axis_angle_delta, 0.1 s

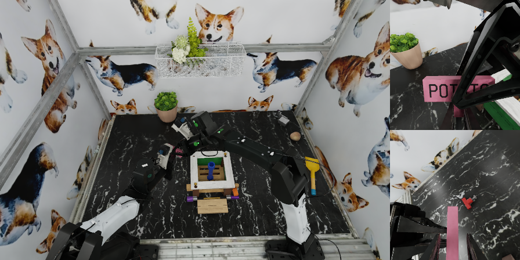R 347 135 197, 7 82 -57, 76 -41 -50, 34. L 330 151 177, 84 -47 -27, -51 -86 -7, 12. Camera -130 61 891, 64 -1 -76, -3 -100 -1

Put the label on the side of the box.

right position: 0.2 0.2 0.2; rotation: 0.86 -0.41 -0.31 1.0; gripper: 3.2
left position: 0.0 0.0 0.0; gripper: 0.0
